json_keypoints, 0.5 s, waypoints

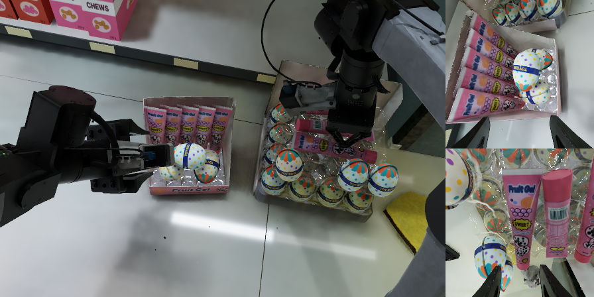R 320 -270 166, -7 -21 -97, 95 -32 0, 41. L 294 75 132, 45 -62 -64, -85 -9 -52, 65. Camera -29 11 700, 51 -10 -86, -4 -99 10
{"right": {"points": [329.3, -244.0, 283.1, 291.5, -259.8, 166.3, 349.4, -279.2, 166.1]}, "left": {"points": [239.3, 149.3, 208.7, 257.5, 71.0, 110.0, 329.9, 78.4, 154.2]}}

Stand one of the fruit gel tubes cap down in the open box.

{"right": {"points": [330.8, -241.2, 284.7, 294.7, -258.5, 167.7, 351.8, -276.5, 168.1]}, "left": {"points": [244.5, 129.4, 196.5, 256.9, 49.6, 98.3, 325.5, 45.2, 146.4]}}
